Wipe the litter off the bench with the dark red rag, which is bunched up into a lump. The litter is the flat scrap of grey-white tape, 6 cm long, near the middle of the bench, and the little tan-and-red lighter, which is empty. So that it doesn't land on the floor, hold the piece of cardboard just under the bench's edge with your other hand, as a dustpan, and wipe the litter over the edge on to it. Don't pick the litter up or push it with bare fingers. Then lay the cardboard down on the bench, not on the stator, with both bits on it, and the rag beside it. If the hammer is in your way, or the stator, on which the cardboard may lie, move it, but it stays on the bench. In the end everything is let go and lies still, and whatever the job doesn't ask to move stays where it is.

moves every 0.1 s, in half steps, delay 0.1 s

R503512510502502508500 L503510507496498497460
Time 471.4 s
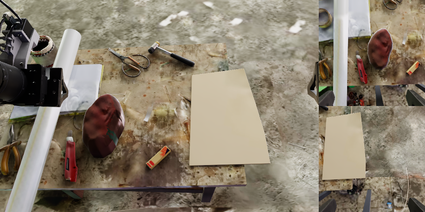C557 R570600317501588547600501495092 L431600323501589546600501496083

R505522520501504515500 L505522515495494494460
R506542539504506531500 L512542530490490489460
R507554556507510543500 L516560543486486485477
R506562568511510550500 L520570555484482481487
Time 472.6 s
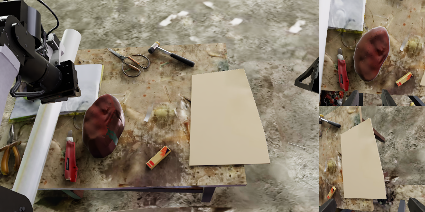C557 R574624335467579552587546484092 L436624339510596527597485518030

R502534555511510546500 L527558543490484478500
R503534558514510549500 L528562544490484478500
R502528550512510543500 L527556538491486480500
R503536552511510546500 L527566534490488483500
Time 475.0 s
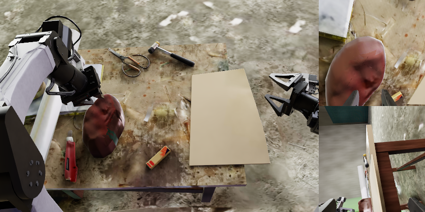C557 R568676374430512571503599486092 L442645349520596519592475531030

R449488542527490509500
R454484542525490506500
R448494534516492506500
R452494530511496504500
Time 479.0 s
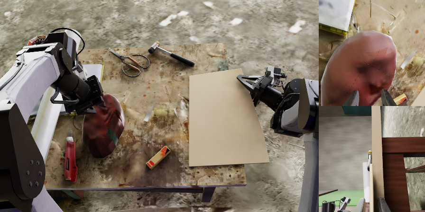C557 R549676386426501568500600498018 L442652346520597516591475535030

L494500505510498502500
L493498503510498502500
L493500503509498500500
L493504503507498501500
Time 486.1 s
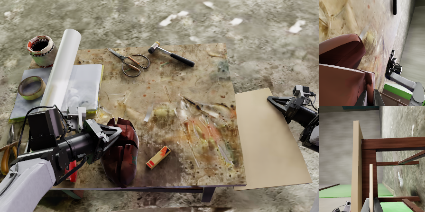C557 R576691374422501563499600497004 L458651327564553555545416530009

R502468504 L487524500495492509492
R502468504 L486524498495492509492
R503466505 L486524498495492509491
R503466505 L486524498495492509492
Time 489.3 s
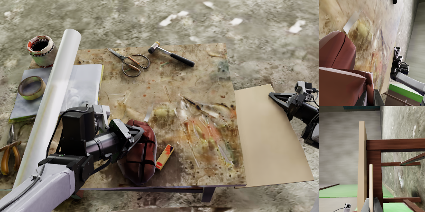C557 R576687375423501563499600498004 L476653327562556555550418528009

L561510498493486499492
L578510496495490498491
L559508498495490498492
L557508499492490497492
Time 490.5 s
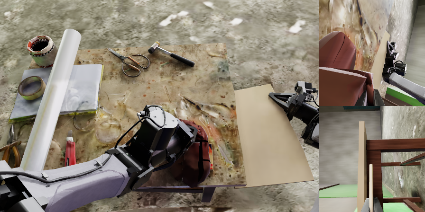C557 R576687375423501563499600498004 L512653326559556558549418529009

L569510491493496499492
L586510490491498500492
L570510489491498500492
L568512490491498500492
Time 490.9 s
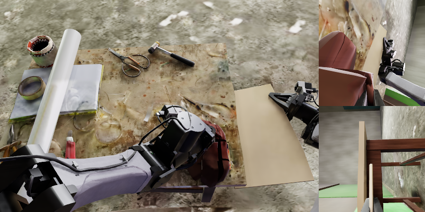C557 R576687375423501563499600498004 L523653326560556558548418529009

L572512488492498502492
L576512488492498502492
L582514485492500502492
L580514486491498504492
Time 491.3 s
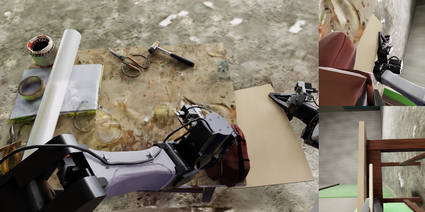C557 R576687375423501563499600498004 L536653325560555558547417530009

L566490490491498504492
L551466491491498504492
L513426496493498503492
L488388503
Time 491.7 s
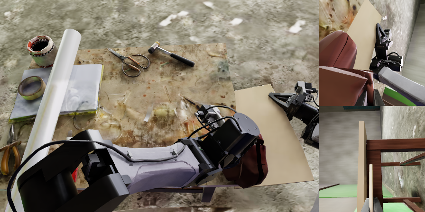C557 R576687375423501563499600498004 L543653324558560555551421533009

L449370513
L421352520506500488492
L436374524508500485492
L436412519508504489492
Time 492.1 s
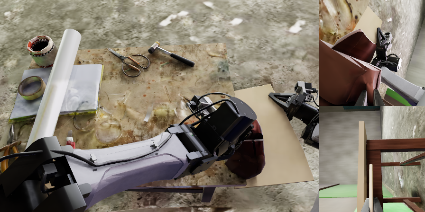C557 R576687375423501563499600498004 L533639327555561557550421537009

L437454508505508493492
L425470505505510496492
L441454511506508490492
L447436514513508485492
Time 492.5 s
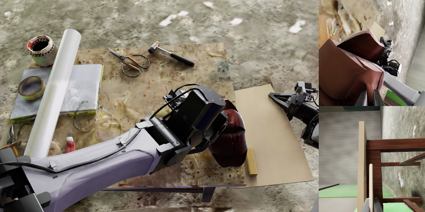C557 R576687375423501563499600498004 L519642329552566555553425540009

L449430513515510484492
L434436516515510484492
L450436515515510486492
L452438512515510486492
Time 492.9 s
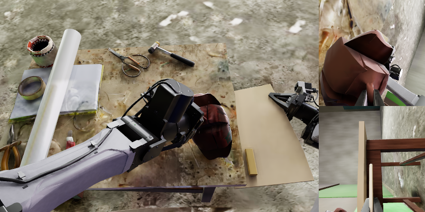C557 R576687375423501563499600498004 L508640332552565555551424541009

L449442509514512487492
L433446512515512489492
L448444512515510489491
L452444510517514490491
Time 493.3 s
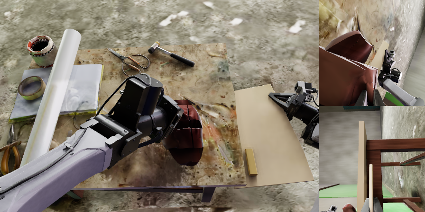C557 R576687375423501563499600498004 L495640334552565555550424543009

L451446508516516488491
L436448510517514490491
L449448509517512490491
L454448506518516491491
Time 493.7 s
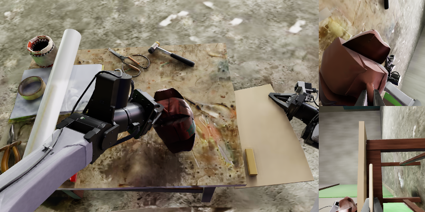C557 R576687375423501563499600498004 L483639337553565555548424543009

L452448505518518491491
L434448511518516491491
L453446509519514493491
L458442509521516492491
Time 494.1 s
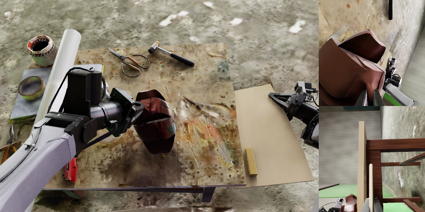C557 R576687375423501563499600498004 L471640339553565555547424545010

L453440513521518492491
L439440520521516492491
L453440522522516494491
L463460524522518494491
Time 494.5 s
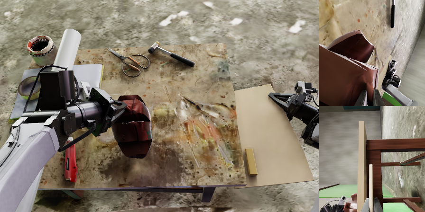C557 R576687375423501563499600498004 L459639340554564555546423544010

L462478523520518495491
L459486526520516495491
L476492547521514497491
L502494565522516496491
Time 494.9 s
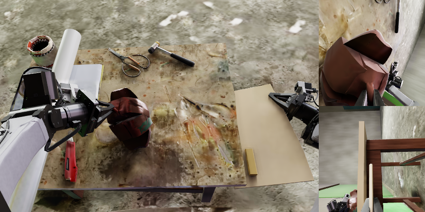C557 R576687375423501563499600498004 L452645341556564553546423545010

L512492576525514497491
L510486591529510500491
L511476592529510501491
L506474592528506502491
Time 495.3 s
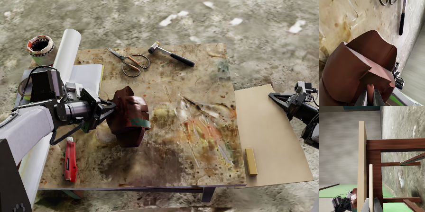C557 R576687375423501563499600498004 L453652351559563551546422543010

L504476582525504501491
L502472561522502500491
L501478548520502499491
L498484543519502502491
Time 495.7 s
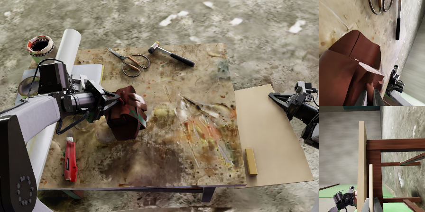C557 R576687375423501563499600498004 L454653356560561552546421540010

L498490543516502501491
L497494539515500504491
L495496536513500505491
L493500532511498504491
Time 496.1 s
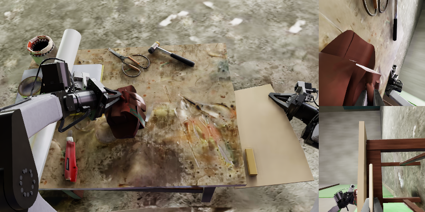C557 R576687375423501563499600498004 L455653359562558553546419536010

L492506530509498505491
L491508528509498505491
L492508524506496504491
L490506520504496505491
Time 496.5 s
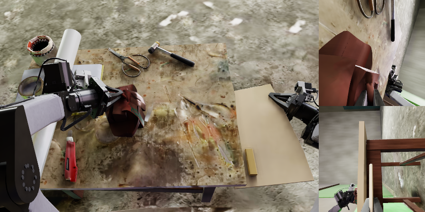C557 R576687375423501563499600498004 L456654361563556554546417533010

L489506519503494505491
L490506516503494505491
L490506516503494505491
L490506516503494505491
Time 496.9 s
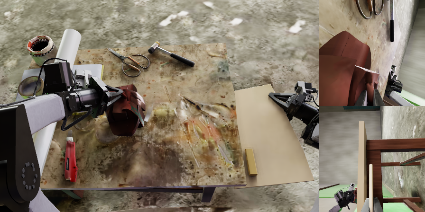C557 R576687375423501563499600498004 L456654361563556554546417533010

L489506514501496506491
L488506512501496506491
L488506512501496506491
L489506510501496506491
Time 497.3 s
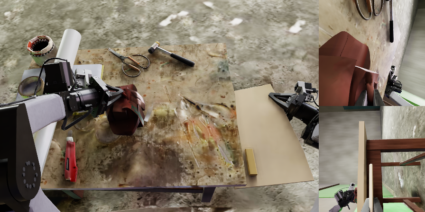C557 R576687375423501563499600498004 L456654361563556554545417533010

L489506510501496506491
L489504510501496506491
L490504507500496504491
L493502503
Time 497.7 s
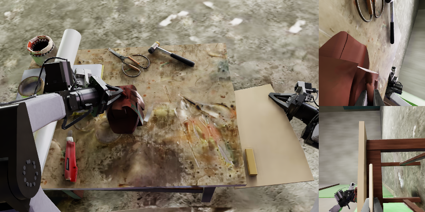C557 R576687375423501563499600498004 L455654362562556555546418533010

L495502503
L495502503
L495502503
L495502503
L495502503
L495502503
L496502502
L496502502
L496502502
L517502499
L539502494
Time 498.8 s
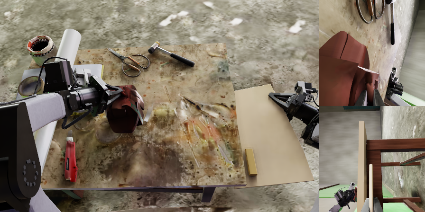C557 R576687375423501563499600498004 L455654363561557555546418533010

L564502490
L587502478
L597504467496500495491
L603504460492500493491
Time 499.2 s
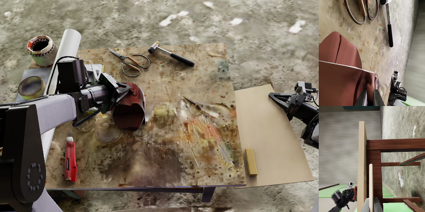C557 R576687375423501563499600498004 L464654365556557560551419529010

L605504459489502490491
L608504457486502489491
L581506457485502487491
L579506458485504487491
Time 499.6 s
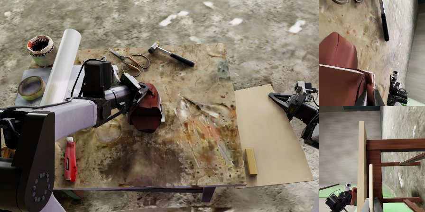C557 R576687375423501563499600498004 L479654364555557561551419529010

L583506460485504487491
L602506458486506489491
L587506460486508489491
L586508466486506489491
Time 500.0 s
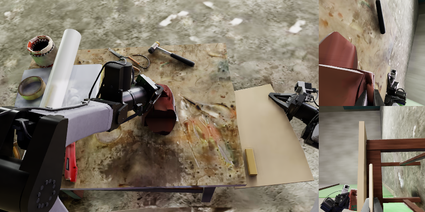C557 R576687375423501563499600498004 L490654361555557561551419529010

L585508475486504489491
L603506475488506488491
L586508472488508488491
L584508471486508489491
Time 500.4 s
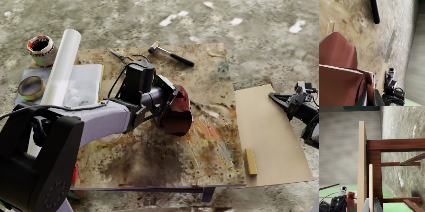C557 R576687375423501563499600498004 L501654361555557561551419530010

L586508472487506491491
L604508472487508491491
L587508469487508491491
L583510469485508492491
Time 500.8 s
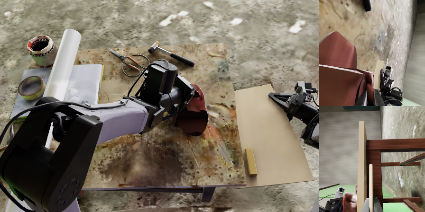C557 R576687375423501563499600498004 L513654360555556561550419529010

L584510471485506492491
L601510470486508493491
L582510467486510493491
L577512466484508494491
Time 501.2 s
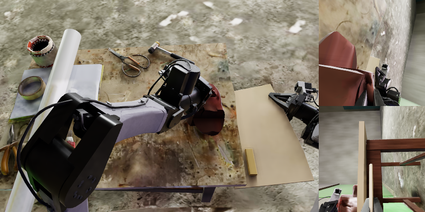C557 R576687375423501563499600498004 L525654360556555562549418529010

L569512469484506494491
L575512471484508494491
L573512467485510496491
L560514467485510496491
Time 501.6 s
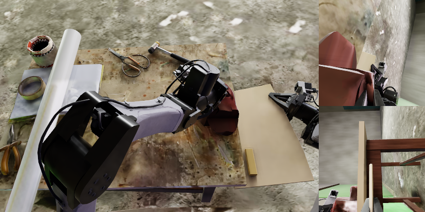C557 R576687375423501563499600498004 L534654360555555562549418530010

L549514468485510496491
L544514468485510496491
L542514467485510496491
L542512467485510496491
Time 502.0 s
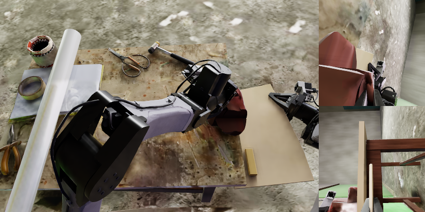C557 R576687375423501563499600498004 L537654360555555563548418530010

L541514465485512496491
L541514465485512496491
L539514466485512496491
L535512466485512496491
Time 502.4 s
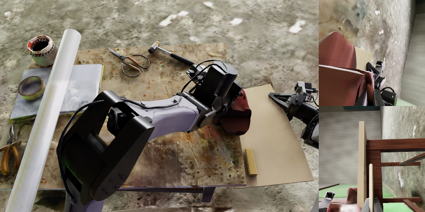C557 R576687375423501563499600498004 L540654360554555563549418530010

L530512466484512494491
L526512466484512494491
L526512466484512494491
L526512466485512496491
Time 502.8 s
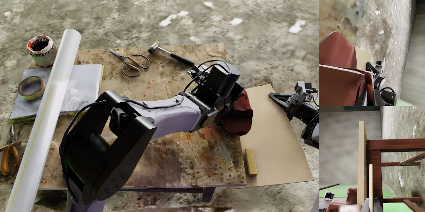C557 R576687375423501563499600498004 L540654360554556563548418531010

L526512466485514496491
L525512468487514495491
L519512471488512497491
L514512478489510496491
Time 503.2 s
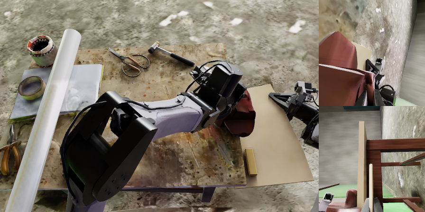C557 R576687375423501563499600498004 L542654358556557561548418532010

L509512482493508499491
L505510487496506500491
L502508490
L501508493
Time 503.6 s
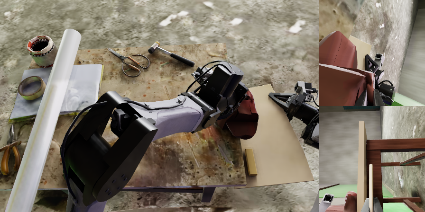C557 R576687375423501563499600498004 L544654357558557558547418532010

L499508494
L499508494
L498508496
L491488495
L487468495
L470444497497502504491
L453420498496500506491
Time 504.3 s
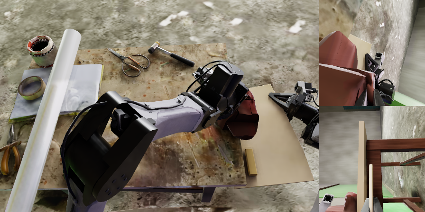C557 R576687375423501563499600498004 L544654356559558556548419533010

L444406503498500505491
R510500502 L424408512500498509491
R519500502 L407404529504496509491
R528500502 L396404537510494511491
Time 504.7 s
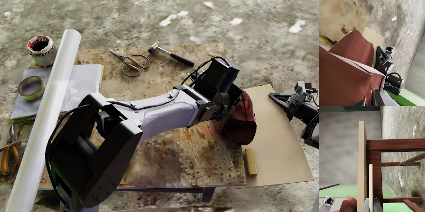C557 R576687375423501563499600498004 L536654351556570545556429543010

R537502504 L389406542513494514491
R550504503500502500496 L389410542515496517491
R556510497 L391414541515498517491
R550516494 L389414542518498518491
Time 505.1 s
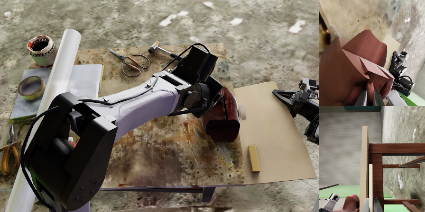C557 R582684377424500565501600501004 L521653351548579537562439550010

R540522490495498503496 L387414541518498518491
R532524489494498505496 L388414540518500520491
R520510491494496505496 L388414540518502520491
R514494491495496504496 L388418540518502520491
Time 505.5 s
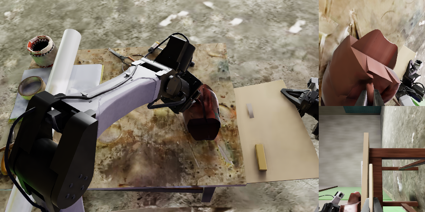C557 R587685377425500566501600501004 L506653352540586531567450554010

R508480489495496504496 L387420536519502522491
R506454490495496504496 L387420536517502523491
R505428491495496504496 L387420536518504524491
R507400497 L385420537518504524491
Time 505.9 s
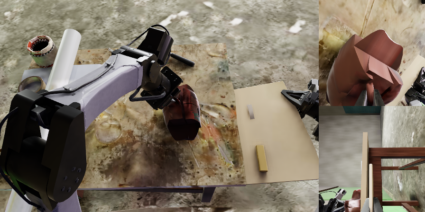C557 R586683376425501566499600498004 L491651353531592524572461557010

R486398507 L381430535517504525491
R460418508502498499496 L378438532514504529491
R439448507 L380446531514506529491
R419472512 L404468530516506528491
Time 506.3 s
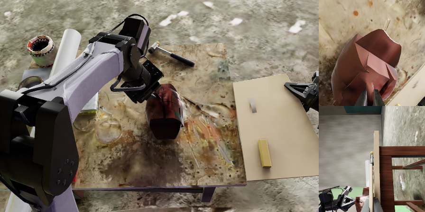C557 R582674375424500565499600498004 L479648354526594520575467558010

R414474519500504500496 L423494530515504526491
R422466522505506497496 L441508530516504524491
R427460524509508496496 L455518531517502521491
R428460526511508495496 L462524532518502518491
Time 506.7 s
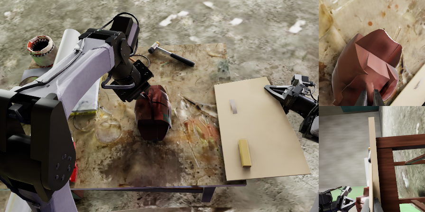C557 R567676376424502565497600494005 L474651353522596516578473557010

R432462524509508496496 L467522533521500516491
R454464520509508496496 L472506542525500515491
R462466518507508497496 L471496545527500514491
R468470516507508497496 L467490547527498514491
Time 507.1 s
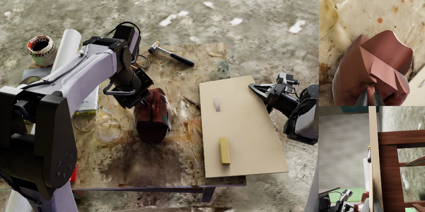C557 R557676378425502566499600495005 L474655352521597514578475557010

R468470516508506498496 L467488547527498514491
R465472515508504498496 L467488547525498515491
R470474512506502499496 L467486547525498515491
R482480509506504499496 L470486543524500513491
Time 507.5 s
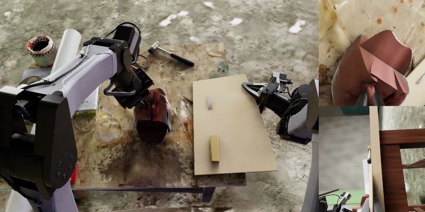C557 R551676379426502567499600496005 L474655353521597516578474556010

R493486508506504499496 L472486538522498514491
R495492507506504499496 L473486533519498511491
R494496505 L474486525514496511491
R493504503 L479486517511496508491
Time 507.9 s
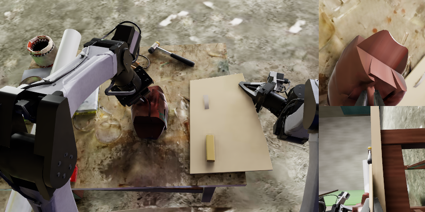C557 R550675380427502568500600497005 L472655356518596522580473554010

R493506503 L485486510507496505491
R496506502 L491488504
R498508501 L496488500
R499508503 L499490498
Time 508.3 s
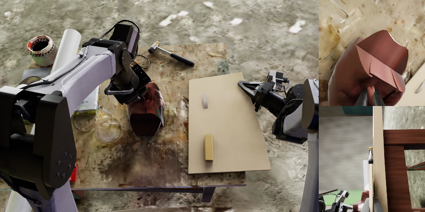C557 R549675380427501568500600499005 L470655358514596525580475554010

R499508503 L504490498
R498510501 L505492497
R498508501 L507494497
L507494497
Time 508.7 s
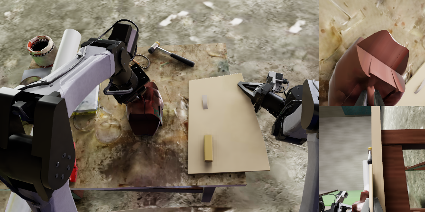C557 R549676380427501568500600498005 L469654358513596525580474554010

L507496497
L505498497
L505498497
L505498497
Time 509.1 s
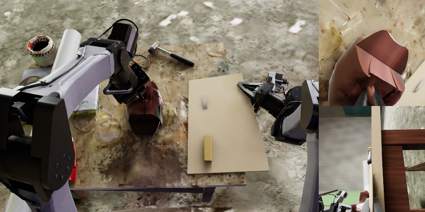C557 R549676380427501568500600499005 L469654358514596526580474554010

L505498497
L505498497
L505500497
L504500498
L504498498
L504500498
L504500498
L504500498
L504498498
hold
R501500502498500501540 L502500499499500498528
R501500502498500501540 L503498501499500498528
R500500500499500498540 L503498501499500498521
R500502500499500498540
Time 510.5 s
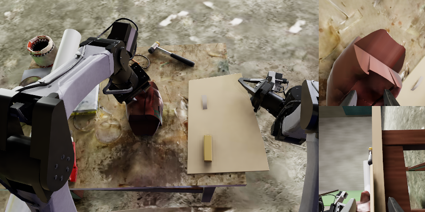C557 R549676381427500568499600498050 L470653358515595526580473554036

R500500500499500498540
R500498500501500497523
R500498500502500499507
R500496500 L498504501
